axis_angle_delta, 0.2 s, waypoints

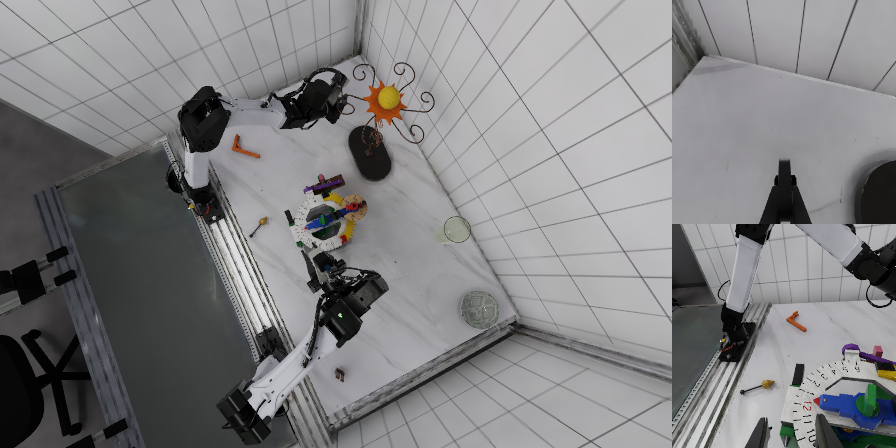R 261 -68 262, -16 96 -24, 98 14 -13, 29. L 575 365 96, 80 23 -56, 29 -96 2, 7. Camera 297 -149 976, 8 16 -98, 89 -45 0

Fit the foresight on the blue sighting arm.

right position: 0.1 1.5 -0.1; rotation: 0.83 0.53 -0.15 0.9; gripper: 2.9
left position: -2.9 -4.0 3.1; rotation: -0.04 -0.16 -0.99 11.3; gripper: 0.0
